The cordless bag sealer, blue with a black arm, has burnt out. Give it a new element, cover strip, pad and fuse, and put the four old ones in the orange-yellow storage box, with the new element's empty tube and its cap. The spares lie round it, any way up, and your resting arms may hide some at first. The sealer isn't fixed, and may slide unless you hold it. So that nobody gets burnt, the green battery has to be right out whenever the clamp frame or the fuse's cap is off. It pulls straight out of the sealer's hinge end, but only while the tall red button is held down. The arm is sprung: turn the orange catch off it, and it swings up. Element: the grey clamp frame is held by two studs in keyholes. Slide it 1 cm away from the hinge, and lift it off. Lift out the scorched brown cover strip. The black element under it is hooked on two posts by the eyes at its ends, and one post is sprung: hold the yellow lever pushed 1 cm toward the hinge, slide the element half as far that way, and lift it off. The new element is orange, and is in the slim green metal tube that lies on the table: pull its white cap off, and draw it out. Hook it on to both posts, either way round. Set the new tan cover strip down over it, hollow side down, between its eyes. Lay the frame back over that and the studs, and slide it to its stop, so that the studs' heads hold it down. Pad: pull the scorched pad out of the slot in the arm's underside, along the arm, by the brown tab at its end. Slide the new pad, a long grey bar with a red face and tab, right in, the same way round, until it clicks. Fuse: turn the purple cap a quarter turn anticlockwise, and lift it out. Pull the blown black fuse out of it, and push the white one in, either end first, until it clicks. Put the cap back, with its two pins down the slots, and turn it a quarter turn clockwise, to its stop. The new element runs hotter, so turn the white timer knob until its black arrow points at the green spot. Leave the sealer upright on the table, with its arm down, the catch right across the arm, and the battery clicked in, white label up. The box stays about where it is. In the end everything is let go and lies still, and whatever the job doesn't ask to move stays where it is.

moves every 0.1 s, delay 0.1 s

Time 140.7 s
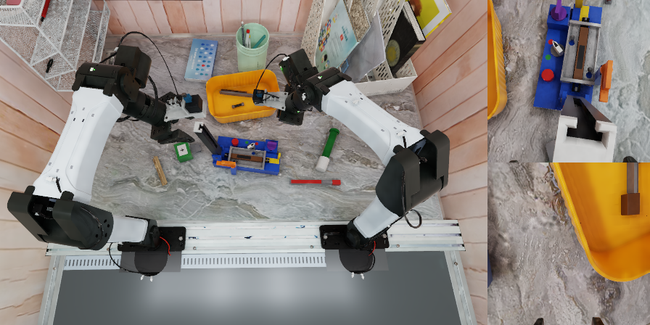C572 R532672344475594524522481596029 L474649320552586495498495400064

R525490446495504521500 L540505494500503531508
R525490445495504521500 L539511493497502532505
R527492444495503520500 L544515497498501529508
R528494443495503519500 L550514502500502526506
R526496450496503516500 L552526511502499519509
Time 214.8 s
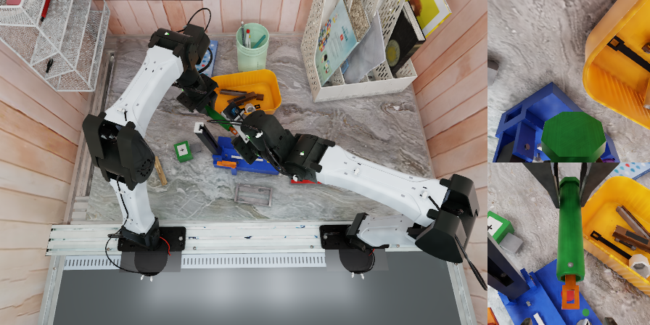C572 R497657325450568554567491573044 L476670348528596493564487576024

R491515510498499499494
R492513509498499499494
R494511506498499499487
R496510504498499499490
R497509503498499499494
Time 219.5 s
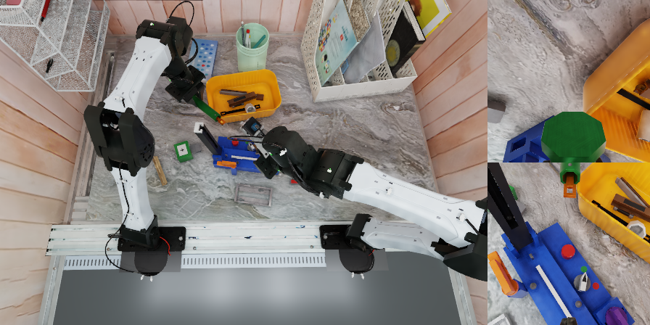C572 R509656314451570552567492574000 L467674357528596493564487575024

R491501508501501502515 L507499494
R483500515502501503515 L513497488
R482500515502501503511 L513497488
R480501518502501503515 L516492488
R479495519503500504515 L516485491505498499490
R478492520504500505509 L515483491505498499490
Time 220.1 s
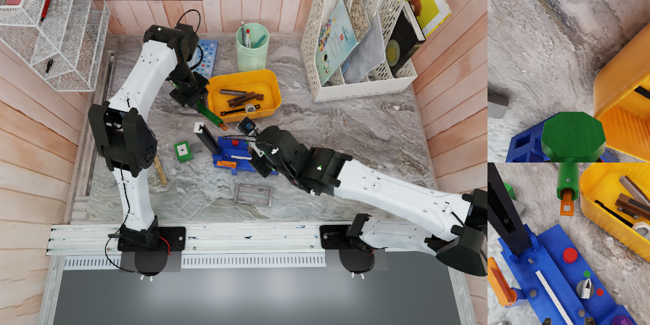C572 R506659317451570552567492574028 L470677353526596487566492575024

R481491517504500504500 L511483495505498499490
R483492514503499504515 L510485496505498498490
R484492514503499503515 L509487496505498498490
R484494514503499502508 L509486494505498498490
R484495513502499502500 L511485495505499499490
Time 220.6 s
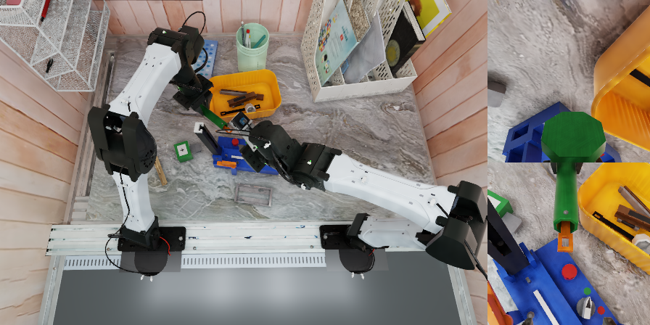C572 R502660320451569553568492573043 L472676350526596488565491575024

R485495513502499502500 L511485495505499498490
R485495513502499502500 L510486495505499498490
R487494512503499502500 L508486496505499498490
R489494509503499502500 L506486498505498499490
R491494508502499502500 L505487500505498499490
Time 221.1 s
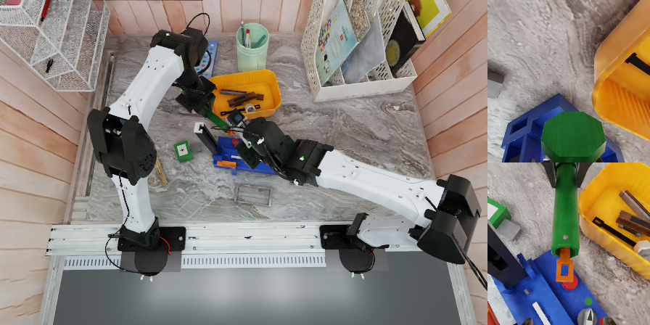C572 R500661322451569553568492573043 L474675348526596489566491575024

R492494507502499502500 L505488500504499499490
R492494507 L504488500504499498490
R492494507 L504488500504499498490
R493495506 L504489500504499498490
R495496504 L503492500503499499490
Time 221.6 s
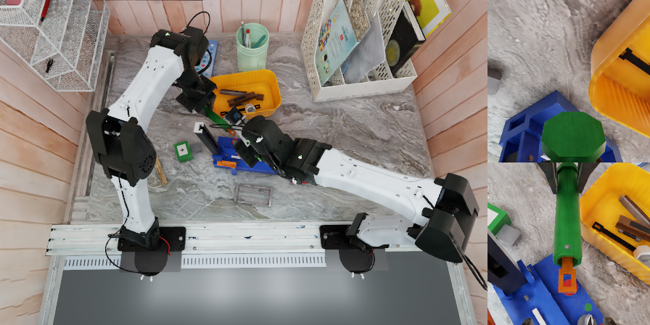C572 R498659324450567554568492573043 L475672348527596492565488575024

R497498501 L501498500
L500503501
L499504501
L500503501
L499503500
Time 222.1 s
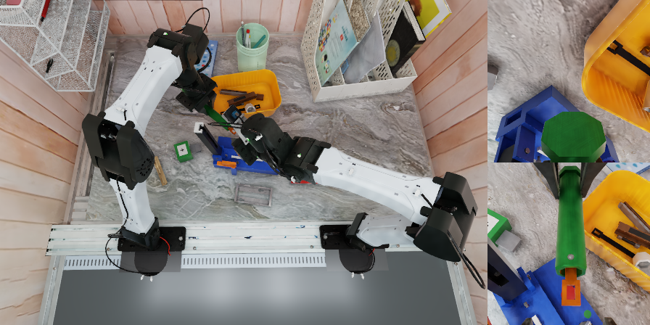C572 R498659324449567554568492573043 L476671349528596493564486575024

L500503500
L499503500
L500502501
L500501500
R497505505
R493510510500499500500
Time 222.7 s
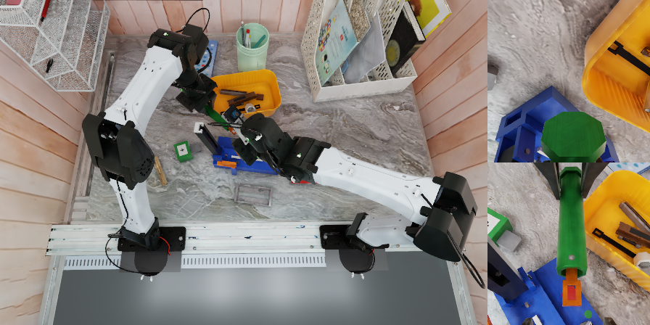C572 R497659324449567554568492573043 L475671348528596493564487575024

R491512512
R492511511
R493505508502499501495
R493501507502499501495
R495499505502500501487
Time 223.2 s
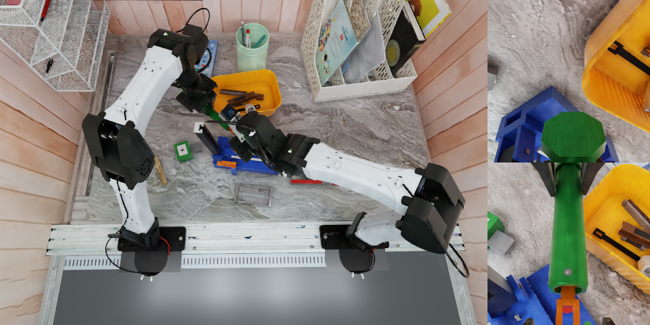C572 R495664328450568554567491573039 L475671348528596493564487575024

R497498503501500501490
R500498502501500501495
hold
hold
hold
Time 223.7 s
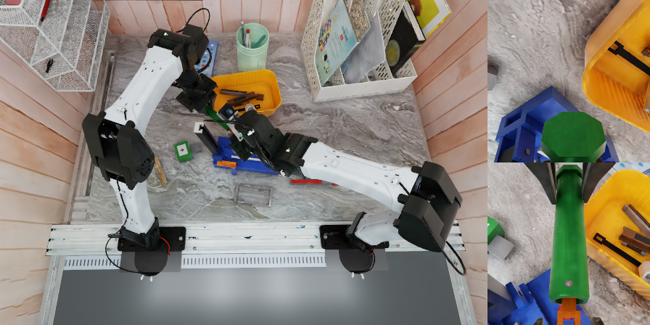C572 R494664329449567554567491573029 L475671348528596493564487575024

R501500500500500500493
R501500500500500500493
R501500500500500500486
R501500499500500500486
R500500499500500500489
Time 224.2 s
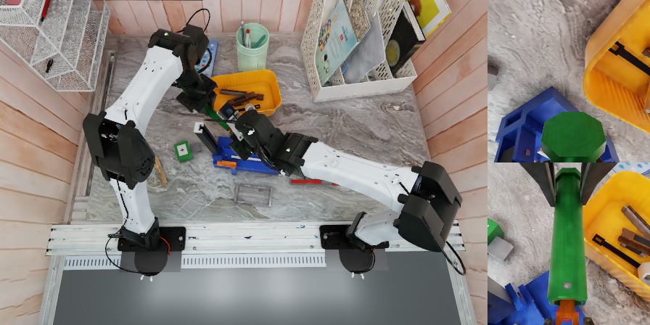C572 R494664329449567554567491574014 L475672348528596493564487575024

R501500499500500500491
R501501499500500500495
R501501499500500500495
R504500495500500500495 L496501503
R507499492 L493502506
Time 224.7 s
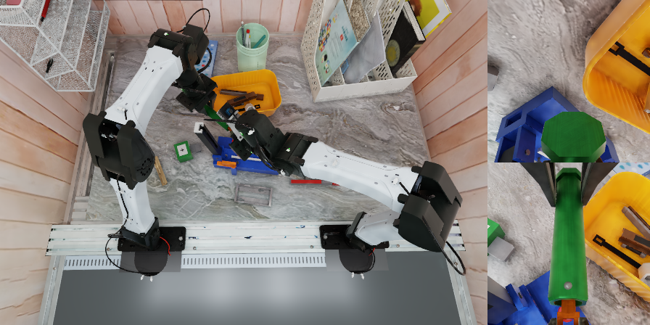C572 R494664329449567554567491574013 L475671348528596493564487575024

R514498486 L490503509
R520496482 L486503513
R522495479499500499490 L483503514
R522495477 L483504514
R516499483 L489503508
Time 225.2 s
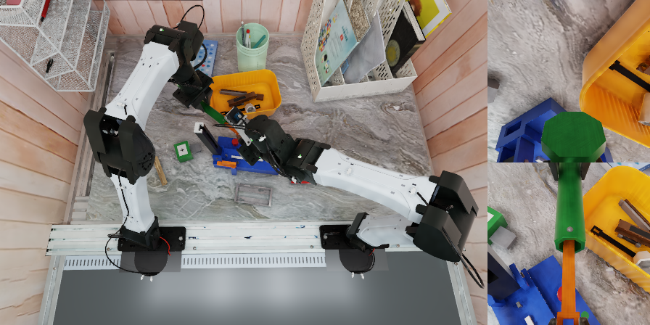C572 R500661324448566555567491574013 L471673353528596493563487576024

R516501484498501498490 L491503507
R515502485 L491503506
R516501485 L490503507
R513501487 L491502506
R510501489 L492502506
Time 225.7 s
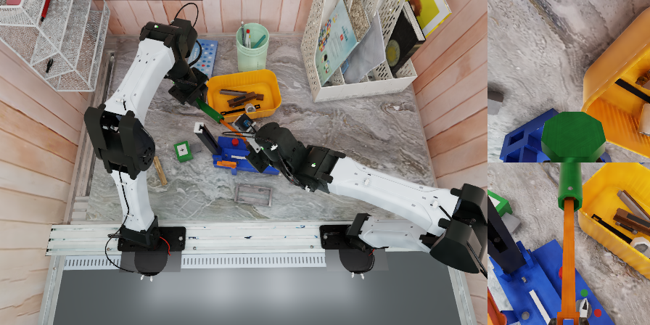C572 R505660319448566554566491574013 L468673356528596493564487576024

R509502490 L493502505
R510502490 L493502506
R511501489 L493503506
R511501489 L493502506
R510501490 L493502505
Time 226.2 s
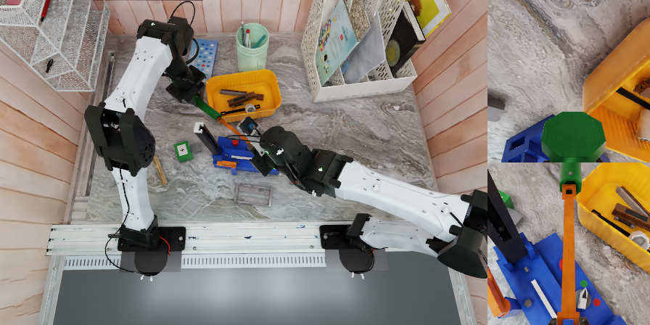C572 R507659317448566554566491575013 L467674357528596493564487576024

R508503493 L494502503
R506504496 L495501501
R505505496 L497501500
R505505497 L497501500
R505505497 L497501500
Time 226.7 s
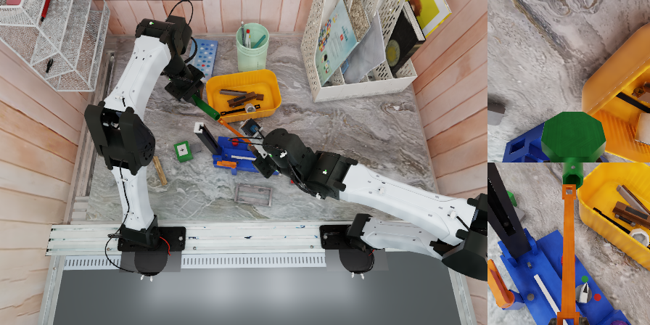C572 R508659315448567554566491574013 L466674358528596493564487576024

R504503497 L497501500
R503501498 L498501500
L498501500
hold
hold
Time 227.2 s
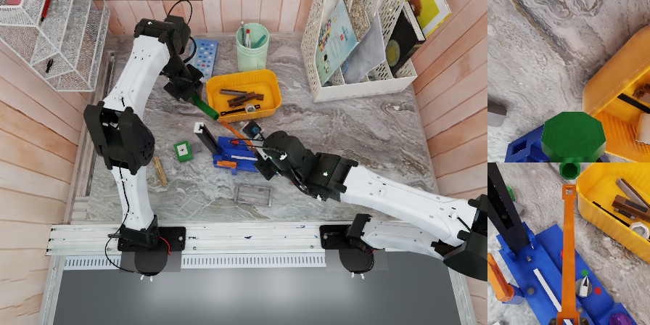C572 R509660315449567554567492574013 L465674358528596493565487575024

hold
hold
R507497508505509499490 L512493516506488498490
R515494516509518498490 L524485532512476495490
R520491517514527496490 L536477558522471491490
R522488517517532496490 L544471578531471489490
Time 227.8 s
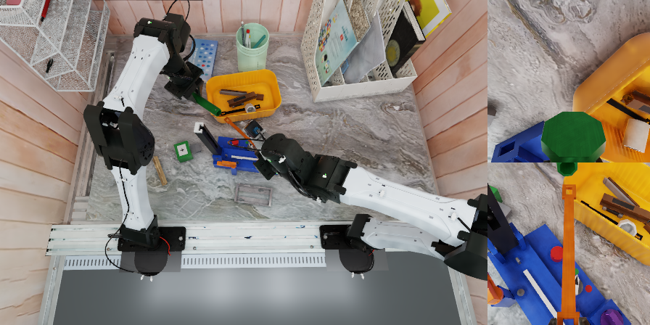C572 R511659316458565563575486565013 L468672364530595503553481583024

R523490511520536493490 L549480557529480493490
R524493509521539491490 L549492530524486498490
R522491508522539490490 L548497505516493502490
R520486508523537491490 L548484496515496502490
R513484509522532492490 L548460510519497499490
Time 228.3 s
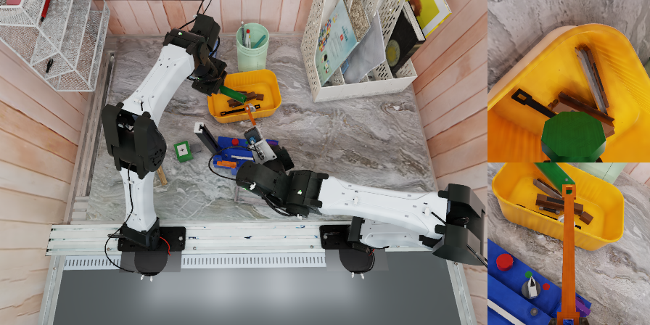C572 R515658316494551586590465527013 L487676371528593522544467584024

R505485509520526493490 L545450520520497496490
R502487508516519494490 L537452529520496494490
R501488506513513495490 L530469532518496494490
R504490504509508495490 L509504526511495497490
R504492503507505495490 L497524524508496499490
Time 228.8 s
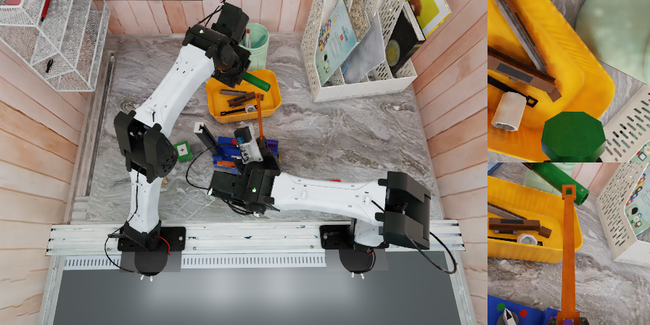C572 R513656318516537592592460500013 L501664377533586538542450576024

R504495502505503495490 L490535519506496499490
R502496502504501495490 L486533519508497498490
R500497502503501496490 L490529517509498498490
R500497501503500496490 L497523514509499497490
R499498501502500496490 L504509514510500497490
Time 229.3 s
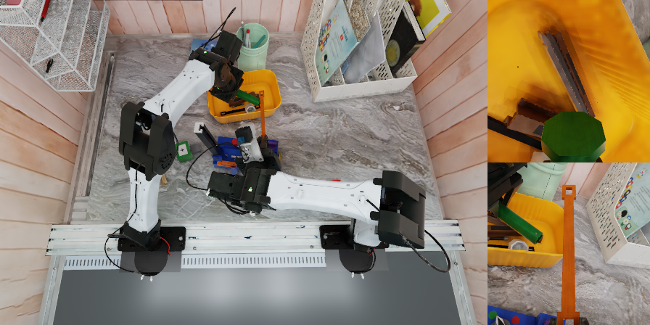C572 R514655318519534592591459497013 L493689376527591532542459581024

R500499501501500497490 L507503513510500497490
L506496513509500497514
L505494510508500498515
L503493506506500499511
L503491507506500499500
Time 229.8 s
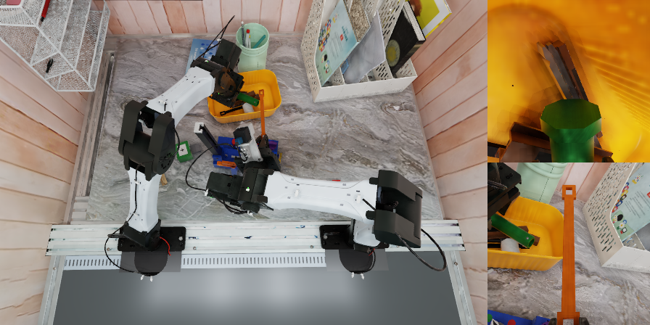C572 R514654319519532593590457496013 L494692377529589535541455580037

L503490507506500499500
L503490507506500499500
L499488499502500501500
L495485490497500503500
L498462494500502502500
